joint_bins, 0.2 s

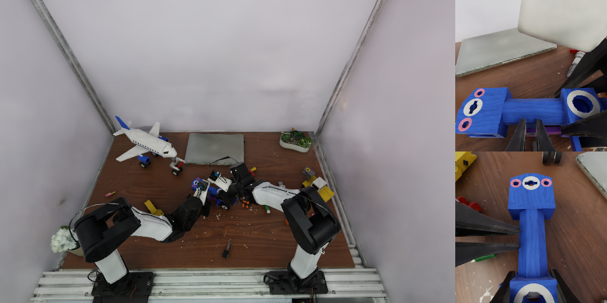R joints 31 100 53 -4 -24 -24, 324 -25 69, 29 64 -71, 91 -42 -1, 36. L joints -52 101 32 43 -27 -8, 319 26 75, 86 -35 -38, -40 -91 -7, 13. Camera -120 -53 896, 63 -1 -78, -1 -100 1

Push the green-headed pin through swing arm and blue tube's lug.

129 128 127 129 128 128 57 128 127 129 130 128 128 33
